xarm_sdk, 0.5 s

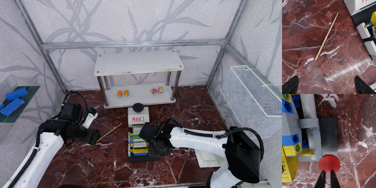R 185 -78 80, 17 1 -99, -9 -100 -2, 6. L 252 248 183, 41 -19 -89, -42 -91 1, 87. Camera -116 22 828, 70 -4 -72, -6 -100 0
right.set_servo_cartesian([184.7, -78.5, 80.0, -178.7, -9.6, -5.4])
right.set_gripper_position(58)
left.set_servo_cartesian([252.5, 247.7, 183.4, 179.6, -26.8, -24.7])
left.set_gripper_position(830)

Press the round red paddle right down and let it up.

right.set_servo_cartesian([188.9, -73.0, 34.4, -178.3, -10.2, -5.0])
right.set_gripper_position(54)
left.set_servo_cartesian([252.7, 247.7, 183.6, 179.6, -26.7, -24.8])
left.set_gripper_position(836)
